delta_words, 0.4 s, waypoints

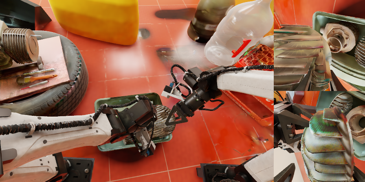R 165 504 146, -66 61 -44, 44 79 42, 93. L 77 541 146, 51 82 26, -79 56 -23, 31. Camera 797, 6 88 47, 100 -6 0

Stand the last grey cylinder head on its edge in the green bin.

R left 24 down 16 away 6 tipaway 3 cw 2 tipleft 2 open 1 L close 31
